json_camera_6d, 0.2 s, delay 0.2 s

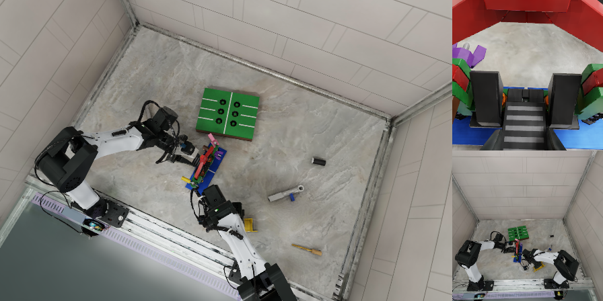R 42 239 947, 26 24 94, 3 97 -25, 12. L -110 35 971, 76 50 41, -44 86 -25, 35. Camera 1012, 0 -26 -97
{"right": {"position": [0.042, 0.239, 0.947], "rotation": [0.966, -0.090, -0.242, 0.027, 0.967, -0.252], "gripper": 0.012}, "left": {"position": [-0.110, 0.035, 0.971], "rotation": [0.475, -0.011, -0.880, -0.437, 0.865, -0.247], "gripper": 0.035}}

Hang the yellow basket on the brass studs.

{"right": {"position": [0.048, 0.244, 0.925], "rotation": [0.960, -0.106, -0.261, 0.025, 0.955, -0.294], "gripper": 0.000}, "left": {"position": [-0.110, 0.035, 0.972], "rotation": [0.474, -0.011, -0.880, -0.438, 0.865, -0.247], "gripper": 0.000}}
